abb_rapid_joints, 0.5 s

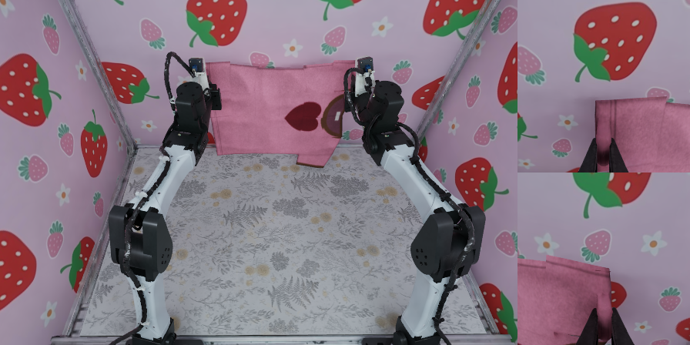R joints 12 110 105 9 8 -14, 596 -211 430, 100 5 6, 4 -97 23, 12. L joints -12 113 108 8 -12 1, 603 207 423, 100 -1 4, -1 -100 0, 11. Camera -127 62 909, 63 0 -77, -1 -100 0
T_ROB_R: MoveAbsJ [11.6,109.8,105.0,8.6,8.2,-13.9], vmax, fine, tool0;
T_ROB_R: g_MoveTo 11.6;
T_ROB_L: MoveAbsJ [-12.2,112.7,107.7,7.9,-11.9,0.7], vmax, fine, tool0;
T_ROB_L: g_MoveTo 11.4;

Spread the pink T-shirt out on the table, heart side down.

T_ROB_R: MoveAbsJ [11.6,109.8,104.7,8.3,8.3,-13.8], vmax, fine, tool0;
T_ROB_R: g_MoveTo 0.0;
T_ROB_L: MoveAbsJ [-12.2,112.7,107.7,7.9,-11.8,0.8], vmax, fine, tool0;
T_ROB_L: g_MoveTo 0.0;
